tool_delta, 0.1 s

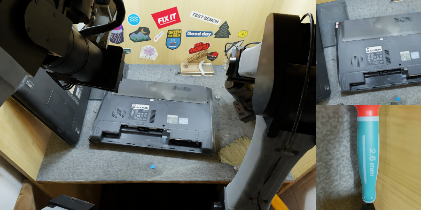R 319 519 387, 66 75 -1, 75 -66 6, 2. L -91 288 312, 14 80 58, 97 0 -23, 46. Camera 550, 1 77 64, 100 -1 0

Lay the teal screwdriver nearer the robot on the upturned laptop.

R515524468494508512498 L500500500500500500501
